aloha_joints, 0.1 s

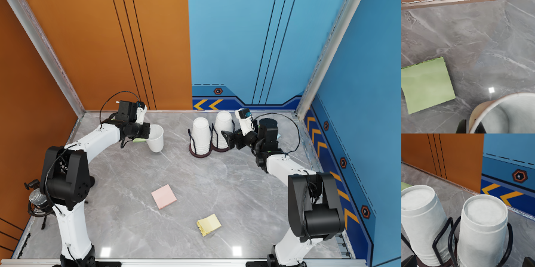R joints 4 95 55 21 -29 -9, 471 -185 191, 78 54 -30, 57 -82 -2, 93. L joints -12 117 90 -24 4 -4, 527 182 112, 60 -20 -77, -21 -97 9, 8. Camera -129 -60 878, 64 0 -77, 0 -100 0
[-0.211, 2.038, 1.577, -0.417, 0.072, -0.064, 0.09, 0.077, 1.655, 0.953, 0.371, -0.499, -0.153, 0.99]

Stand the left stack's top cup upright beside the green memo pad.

[-0.206, 2.060, 1.548, -0.379, 0.096, -0.045, 0.00, 0.097, 1.695, 1.001, 0.355, -0.412, -0.132, 1.00]
